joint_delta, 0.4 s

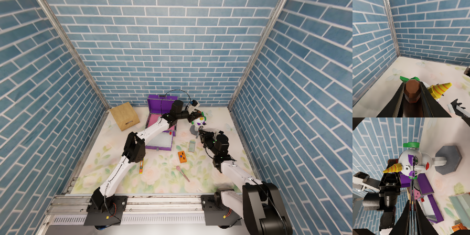R joints 4 70 22 32 -19 85, 358 -225 162, 89 39 -26, -24 -9 -97, 11. L joints -40 152 141 -2 30 7, 490 -227 196, 31 -93 -21, -95 -32 0, 28. Camera -54 -58 801, 64 -1 -77, -1 -100 1

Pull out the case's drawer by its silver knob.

R493431499420490483497 L500500500500500500493
